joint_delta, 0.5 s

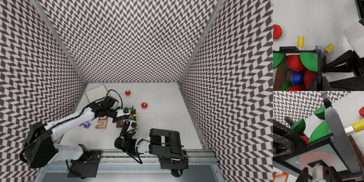R joints 82 109 41 33 70 65, 207 24 97, 97 14 -21, 1 -86 -51, 30. L joints -36 82 55 -32 34 44, 224 30 158, 2 -71 -70, -100 -2 -1, 7. Camera -45 -55 799, 63 1 -77, 0 -100 -1

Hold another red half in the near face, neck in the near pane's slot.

R500500500497500500501 L498504505494496502512
